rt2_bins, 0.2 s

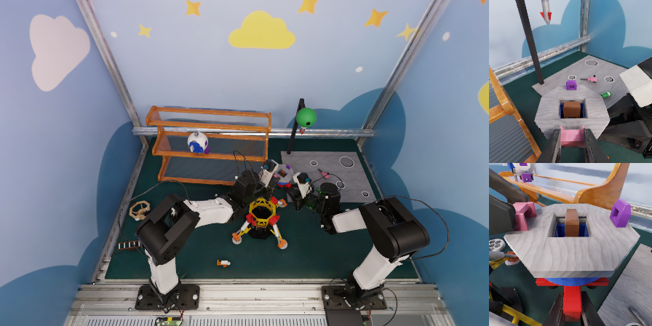R 371 -121 112, 70 66 -27, 69 -73 -1, 13. L 369 -58 186, 67 -70 -24, -72 -70 1, 24. Camera -138 74 882, 64 -2 -77, 0 -100 2

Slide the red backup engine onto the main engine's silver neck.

0 130 131 130 128 126 128 255 127 127 128 128 129 127 228
